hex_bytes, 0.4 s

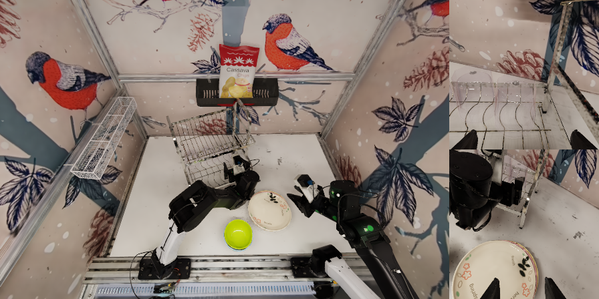R 257 648 326, -52 52 68, 74 -13 66, 37. L 36 745 535, -31 9 95, 95 -6 31, 81. Camera 898, 0 77 64, 100 1 0

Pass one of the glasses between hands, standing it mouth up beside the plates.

7F98008007FF7F78039468027FE7FA8057F5813198
